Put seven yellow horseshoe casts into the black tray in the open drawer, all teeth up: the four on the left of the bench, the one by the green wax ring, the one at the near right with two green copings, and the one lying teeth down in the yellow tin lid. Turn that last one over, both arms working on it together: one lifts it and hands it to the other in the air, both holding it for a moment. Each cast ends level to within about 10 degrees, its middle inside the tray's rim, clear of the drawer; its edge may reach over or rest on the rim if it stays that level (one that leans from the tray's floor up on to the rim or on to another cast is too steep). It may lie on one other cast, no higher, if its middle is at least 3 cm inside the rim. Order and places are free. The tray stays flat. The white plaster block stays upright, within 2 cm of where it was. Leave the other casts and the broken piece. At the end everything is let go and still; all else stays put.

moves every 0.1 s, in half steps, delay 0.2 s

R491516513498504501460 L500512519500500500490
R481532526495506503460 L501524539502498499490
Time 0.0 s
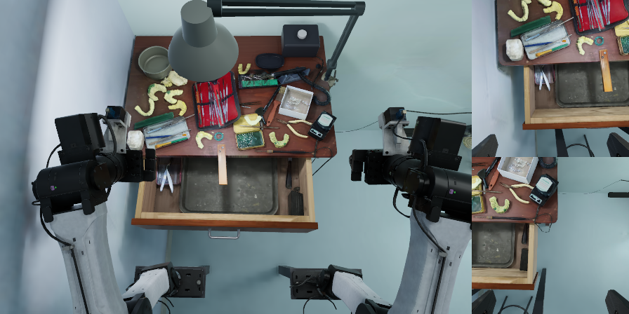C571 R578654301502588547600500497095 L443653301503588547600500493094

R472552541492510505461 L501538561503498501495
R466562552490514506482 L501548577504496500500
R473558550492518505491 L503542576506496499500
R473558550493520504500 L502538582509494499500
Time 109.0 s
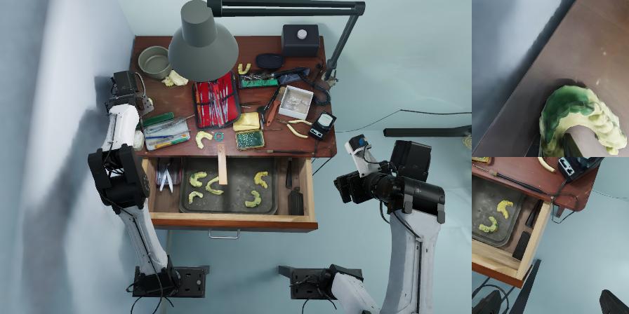C571 R574682298487591539595501530085 L414723373475586545585497552020

L503524479487500499490
L503488489494500501490
L502454499501500502490
L499420510508500502490
L511404507508498502490
L525392503509498504490
L549394491510494505490
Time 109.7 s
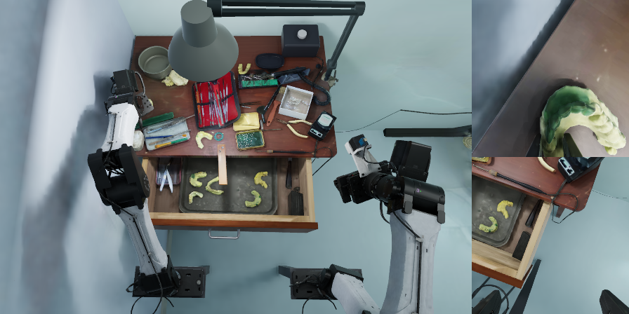C571 R574682298487591539595501530085 L415722371476588542585498553019

L569392482511492507490
L569394482515492509490
L568404476517490508490
L559416470517486508490
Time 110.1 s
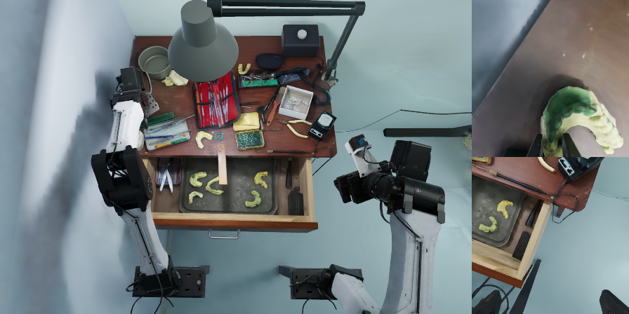C571 R574682298487591539595501530085 L425718367476589538585501553018

L559424466517482508490
L540424484520484509490
L545424486521486508490
L547426480523484507490
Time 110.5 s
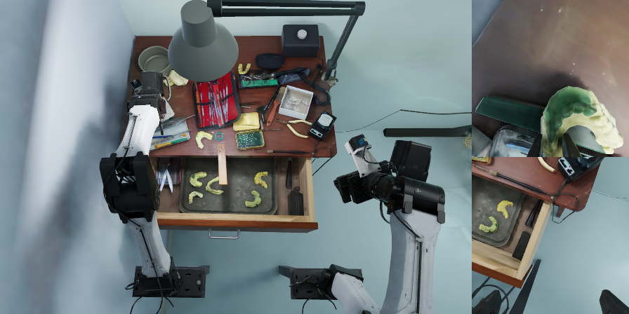C571 R574682298487591539595501530085 L436717360473590535583504555018

L556428469521484508490
L545424486523486507490
L548426486525486506490
L547434477523484507490
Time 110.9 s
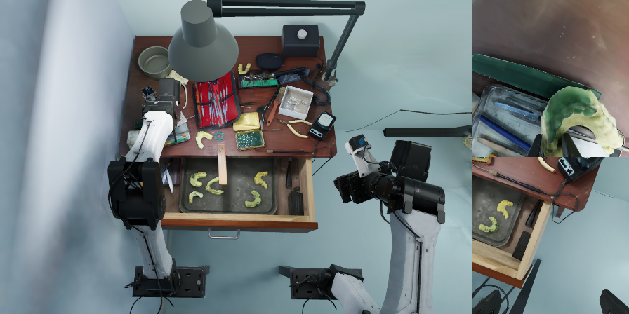C571 R574682298487591539595501530085 L445716354469589534581506558018

L555440463520484506490
L544436480522488505490
L547436477522486505490
L546438471522484505490
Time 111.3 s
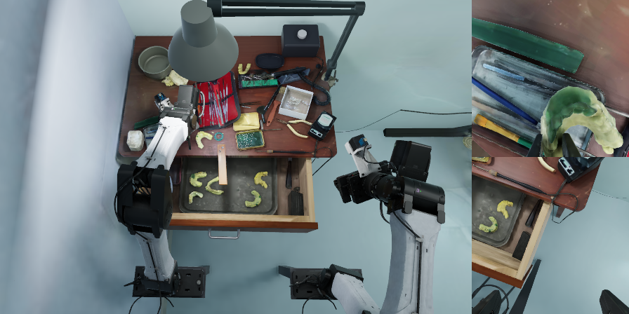C571 R574682298487591539595501530085 L455716347467588533580507560018

L554442462520484506490
L544442472521488503490
L544442472521486503490
L544444468521484503490
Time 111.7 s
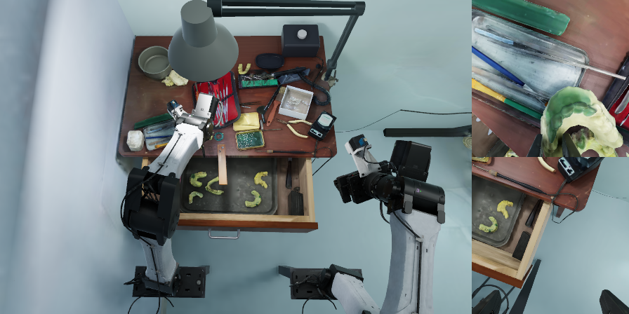C571 R574682298487591539595501530085 L465716342464587534578507562018

L552446458522484505490
L541448467519488504490
L543450466519488504490
L541452465521486503490
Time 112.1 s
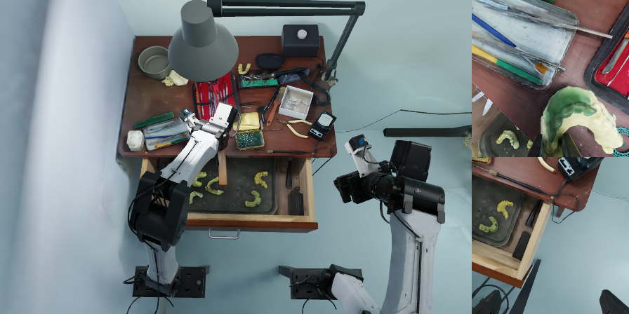C571 R574682298487591539595501530085 L474716335462586535576508565018

L548456456520484506490
L540456466519488504490
L540458466518488503490
L540464463519486504490
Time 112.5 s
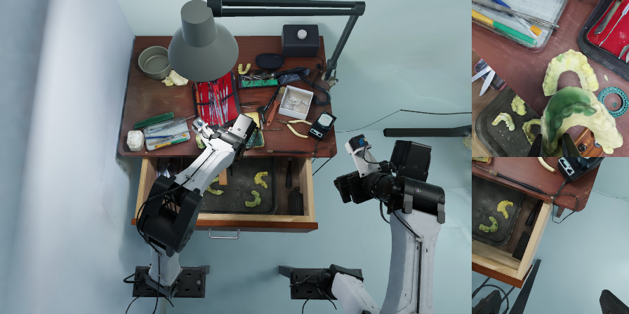C571 R574682298487591539595501530085 L483717328460584536574507567018

L548472456518486505490
L540472466515490505490
L538486467513488506490
L539494468514486508490
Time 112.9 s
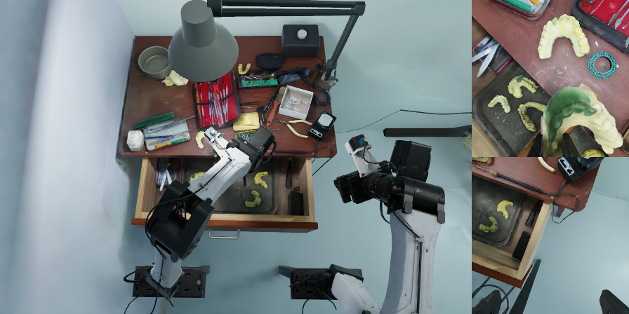C571 R574682298487591539595501530085 L492717321458583538572505569018

L550500464516486507490
L542490473515490505490
L538498478517488504490
L534508483517486504490
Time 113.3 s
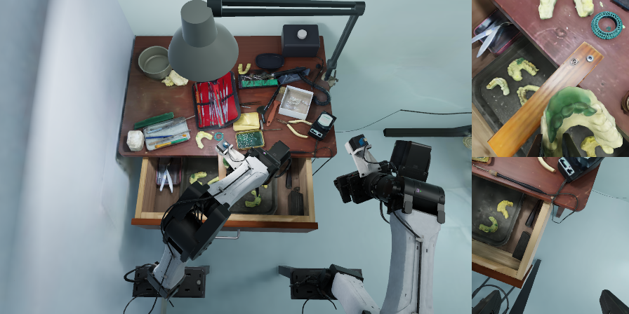C571 R574682298487591539595501530085 L500722314455581537570507571018

L539526480515484505490
L530514484513490506490
L522520493512488504490
L513526506512486504490
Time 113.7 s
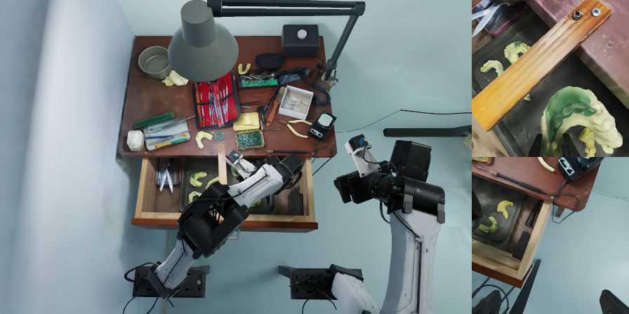C571 R574682298487591539595501530085 L505730309451580536566506575018

L516544511512484504490
L510530508510488505490
L507532515511488503490
L511532526513488499490
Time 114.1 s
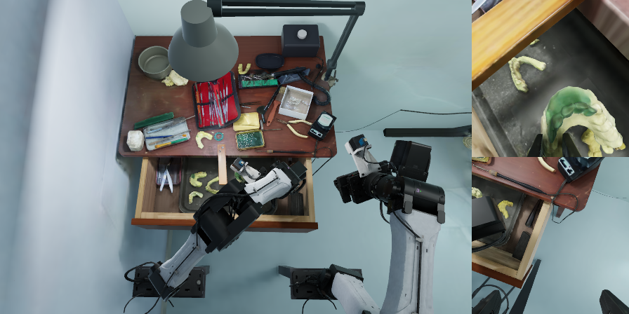C571 R574682298487591539595501530085 L506741308446578532560508580018

L514542534513488499490
L504550533512488500490
L498542530510488501490
L496526531512488500490
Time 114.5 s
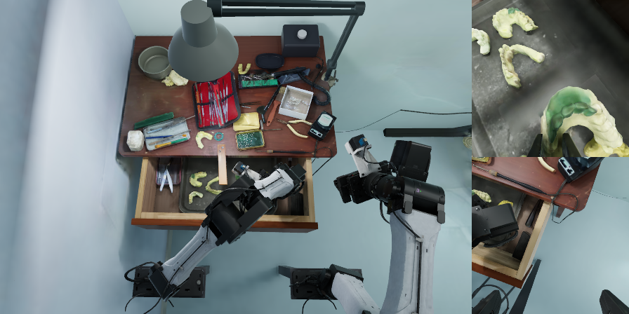C571 R574682298487591539595501530085 L507751310444577530556508583018

L502504529511492498490
L503498524511494498490
L501498521509496499490
L500502519509496499490
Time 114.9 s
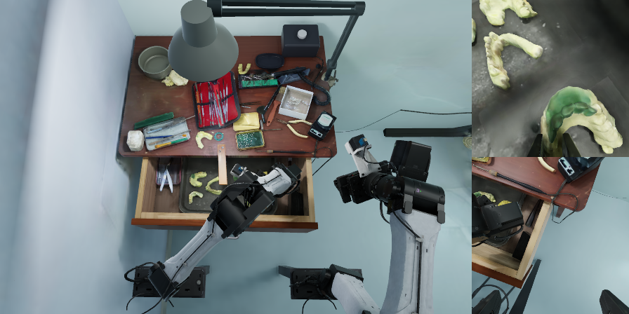C571 R574682298487591539595501530085 L506758312443577529552507585018

L499502517507498500490
L499498517507498500490
L498504515
L497508514
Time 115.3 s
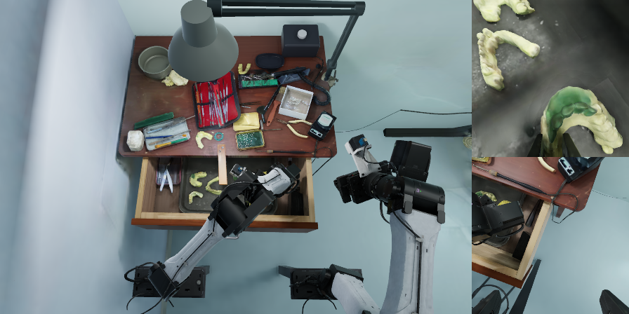C571 R574682298487591539595501530085 L506759313443577530551505586018

L495514510
L495514508
L496514505
L497512502
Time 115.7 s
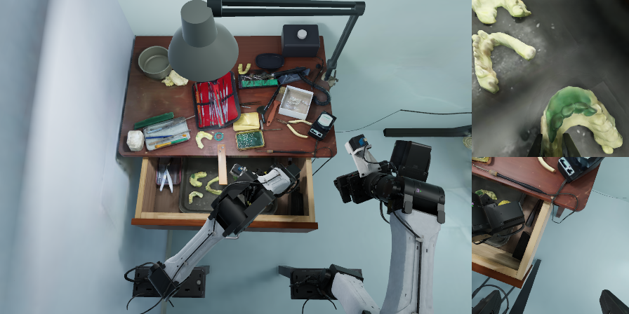C571 R574682298487591539595501530085 L506760314443575532551502586018

L496512500
L497512499
L497512499
L497512499
L497512499
L496512500
L496508498497498499523
L498506497498500501523
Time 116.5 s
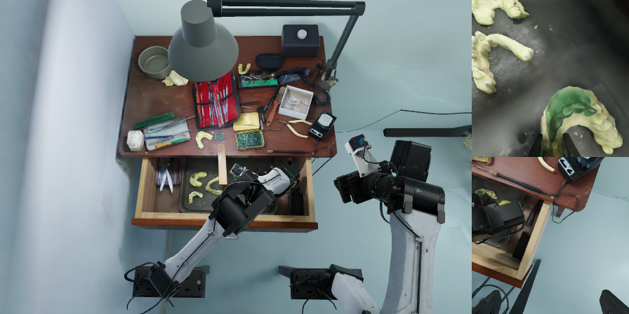C571 R574682298487591539595501530085 L506760314443575533551502586018

L497506495498500501520
L499494498
L507470503502502499500
L514450508502502496500
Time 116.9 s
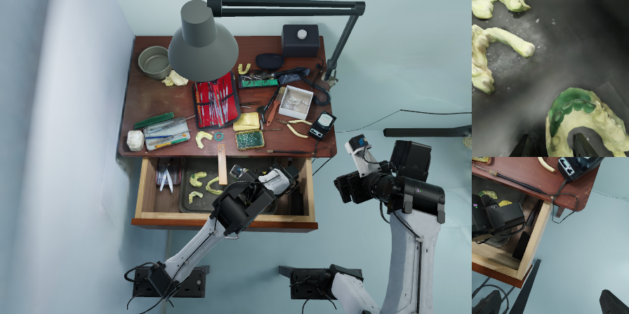C571 R574682298487591539595501530085 L505762314443575532551503586040

L519424507500506496494
L521396508499510494494
L520364509491522494500
L515346509484532493500
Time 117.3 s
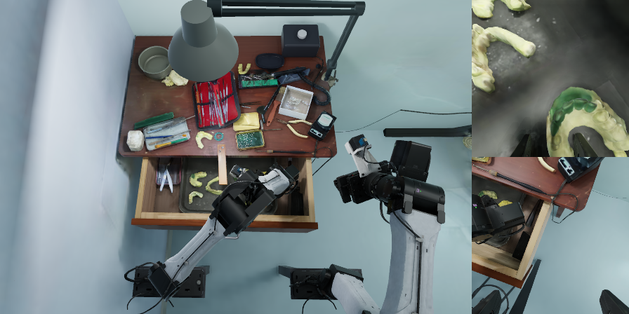C571 R574682298487591539595501530085 L506760314444576532552503586035

L503344512478540491500
L491350515472544489500
L473360521469546489500
L467368526470550486500
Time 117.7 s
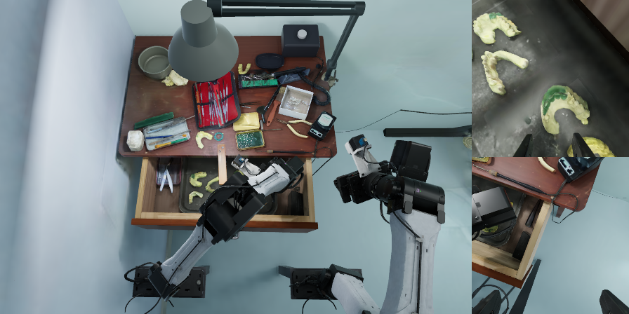C571 R574682298487591539595501530085 L508741316454582533564505576035

L456382532470552486500
L450390536471554483500
L443410541472552482500
L440424540475550483500
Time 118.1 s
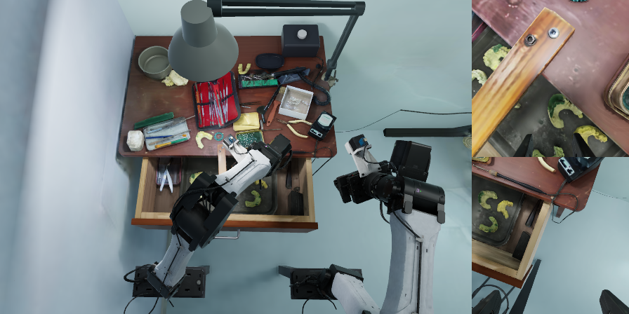C571 R574682298487591539595501530085 L500726322467590529578509562035

L455436530482544483500
L454444536485544483500
L457440544488544481500
L464436548494542480500
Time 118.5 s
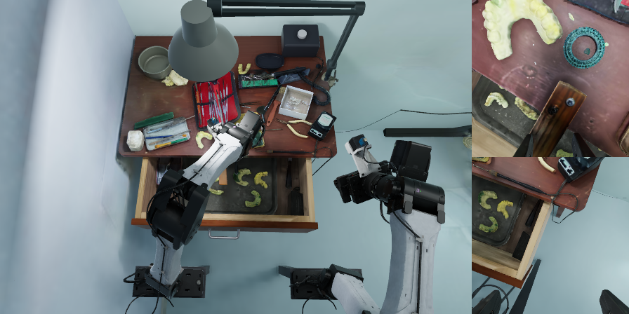C571 R574682298487591539595501530085 L488722327477596519588511547035

L456440554494540480500
L459448547496538482500
L467456542497536483500
L472470534496532486500
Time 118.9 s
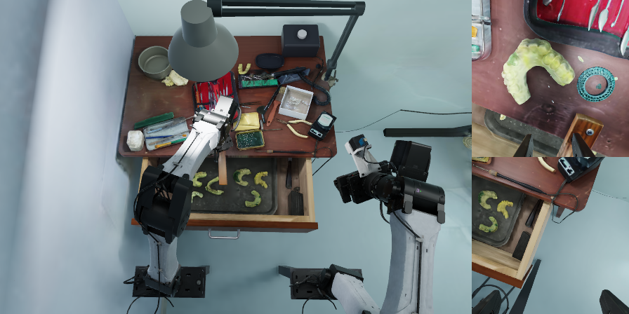C571 R574682298487591539595501530085 L479717335489598516595505532035

L480482524494530490500
L485480521496526490500
L488476519499522491500
L493472519502516492500
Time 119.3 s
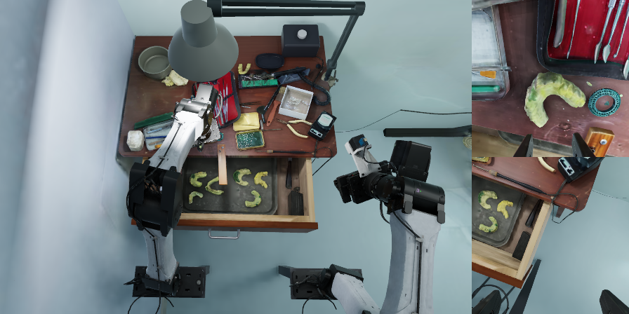C571 R574682298487591539595501530085 L474717339496599512598501521035

L493472519503514493500
L493474519503512493500
L493474519503512493500
L491474520503510493500
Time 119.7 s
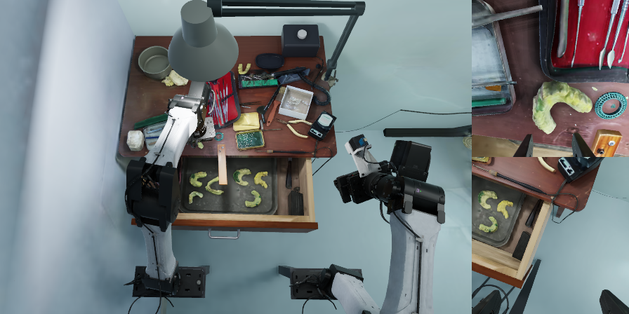C571 R574682298487591539595501530085 L471717341499599510599499515035

L493474519504510495500
L497474514504508495500
L502474511505506497500
L504474510505504497500
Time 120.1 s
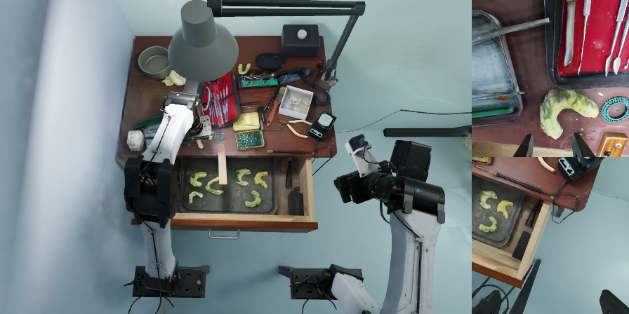C571 R574682298487591539595501530085 L469717342501600509599498512035

L505472511508504497500
L503472512508504497500
L503472512508502497500
L503472512508502497500
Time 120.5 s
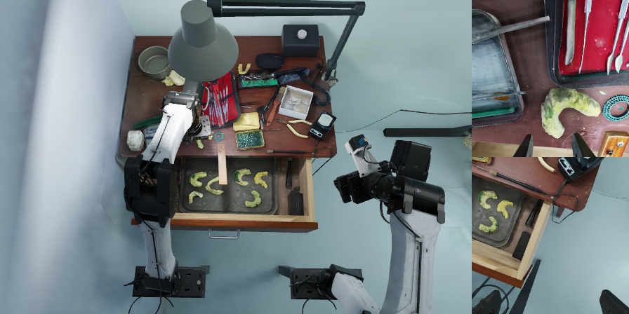C571 R574682298487591539595501530085 L469717342501600508599498511035

L503472512508502497500
L503472512508502497500
L503472512508502497500
L503472512508502497500
L503474512508502497500
L502476511506502499500
L501480506
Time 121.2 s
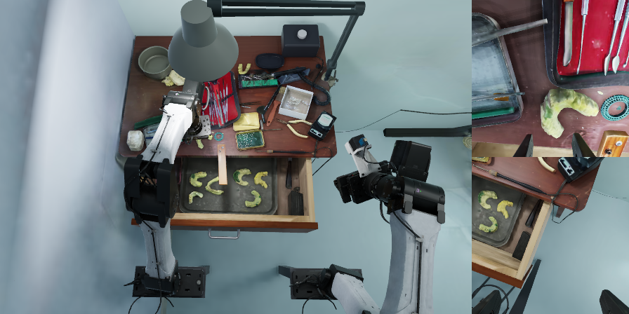C571 R574682298487591539595501530085 L470716342502600509599497511035

L500484504
L501486502
L501488502
L501488502
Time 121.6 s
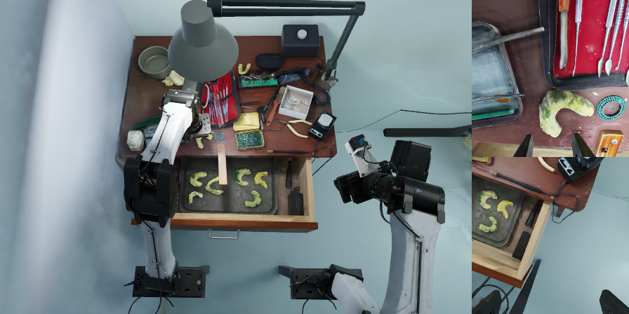C571 R574682298487591539595501530085 L470716343502600509599497511035

L501488502
L501488502
L501488502
L501488502
L501488502
L501488502
L501488502
L499512491494486499500
L499530484487476499500
L500538481486474500500
L500550477481468500500
L499558472477464500500
L501562471477466500500
L500560474478474502500
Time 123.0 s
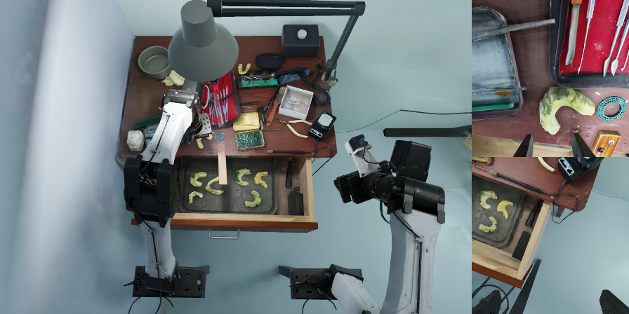C571 R574682298487591539595501530085 L470717341502600506597496522035

L499552479483482503500
L498550482485488502500
L499546484485492502500
L498548482485494502500
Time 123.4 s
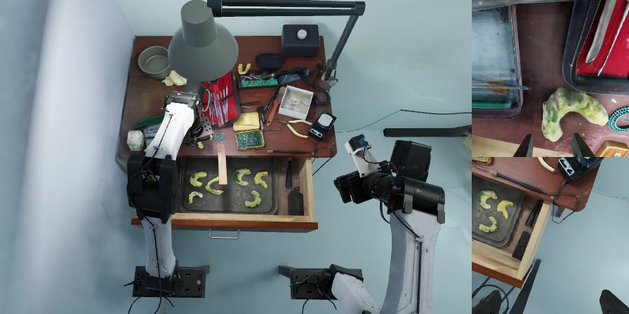C571 R574682298487591539595501530085 L470721340502600501595498531035

L498550482485494502500
L499546484486494504500
L499544484488494503500
L498544485488496503500
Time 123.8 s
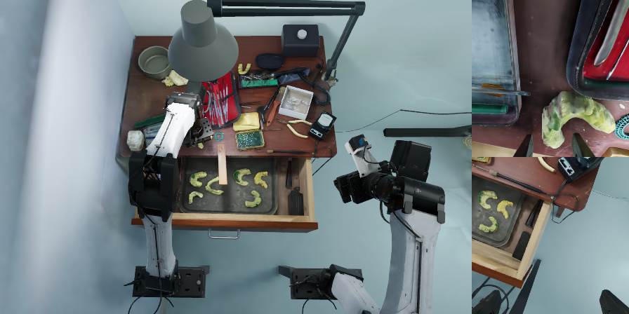C571 R574682298487591539595501530085 L470723339502600499595498531035

L498540485488496503500
L498538485488496503500
L498538485488496503465
L499534487489496502465
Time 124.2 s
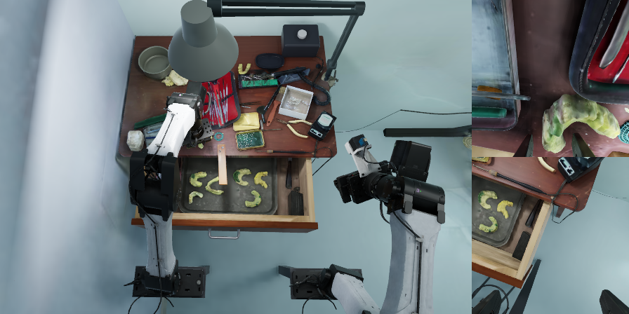C571 R574682298487591539595501530085 L470724339502600498595499532035

L499534487490496504484
L499534487490496504484
L499534487490496504484
L497534488489496502490
L497534488490496504490
L497532488490496504490
L497532488490496504490
L497532488490496504490
L497532488490496504490
L497532488490496504490
L494532487490496504490
L494532487490496504490
L495532489490496504490
L497532488490496504490
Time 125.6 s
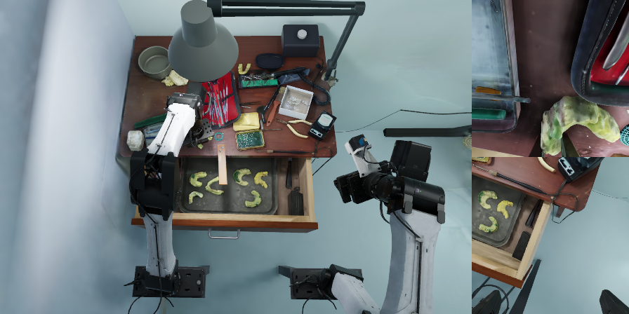C571 R574682298487591539595501530085 L470724339502600498595499532016

L496532486490498504490
L494532487490498504490
L494532487490498504490
L496532486490498504490
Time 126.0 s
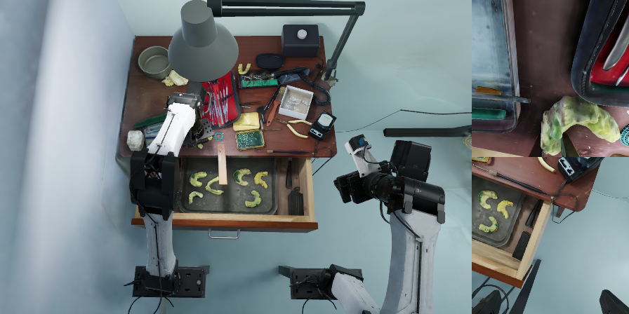C571 R574682298487591539595501530085 L470724339502600497594499533016

L496532486490498504490
L496532486490498504490
L494532487490498504490
L496532486490498504490
L501486497497502502490
L505438508504506500490
L516424499503522501490
L529416489504536500490
L539432471501548502490
L543442459501556502490
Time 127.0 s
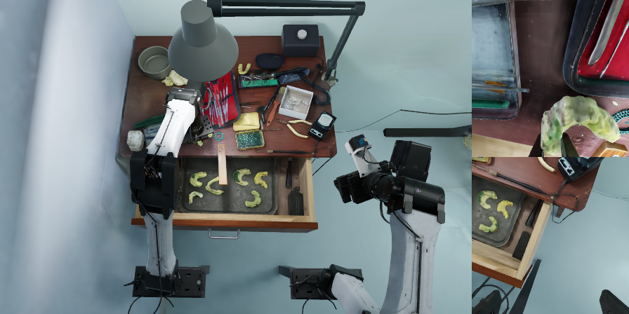C571 R574682298487591539595501530085 L471719340502600497596499528016

L542444462504560502490
L540448463504560502490
L539458461505560504490
L538468459503560505490
